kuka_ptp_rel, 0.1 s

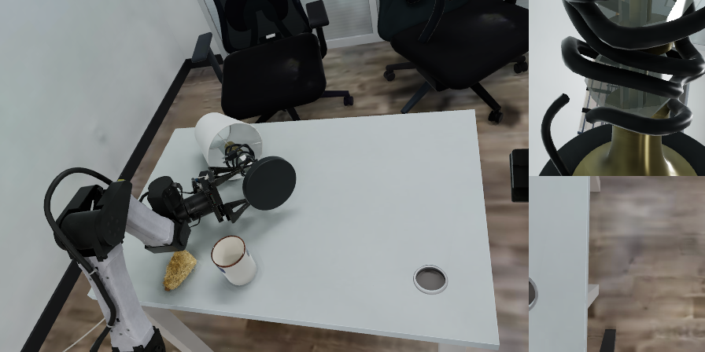R joints -13 76 98 -86 -7 -12, 267 -349 298, 45 2 -89, 2 -100 -2, 92. L joints 9 118 43 65 62 -91, 436 230 101, 60 -80 -8, 17 3 98, 91. Camera -146 -197 805, 61 38 -70, 24 -93 -29

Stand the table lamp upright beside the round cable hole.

L: PTP_REL {A1 -1.07, A2 0.53, A3 0.73, A4 0.08, A5 -1.11, A6 -0.18}
L: GRIP(91.8)
